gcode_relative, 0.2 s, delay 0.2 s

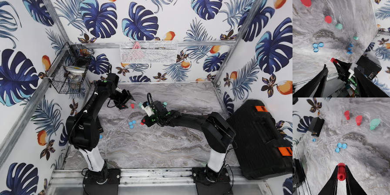R 308 68 102, 28 66 -70, 63 -67 -39, 17. L 374 150 210, 17 -54 -82, 44 -70 55, 65. Camera -130 45 881, 63 0 -77, -1 -100 -2

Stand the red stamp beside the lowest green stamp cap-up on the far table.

T1 G91 G1 X6.1 Y-16.9 Z13.0 A7.0 B1.9 C-3.2 S9.4
T2 G91 G1 X3.8 Y-26.2 Z2.8 A-5.8 B4.8 C2.4 S65.8
